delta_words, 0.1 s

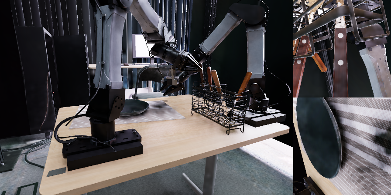R 84 165 790, -75 62 -24, 60 78 16, 27. L 201 43 658, 87 41 -26, 37 -22 90, 14. Camera 249, 0 24 97, 100 0 0

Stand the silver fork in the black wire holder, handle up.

R right 0 tipaway 0 close 1 L left 1 down 2 near 2 tipnear 1 close 14
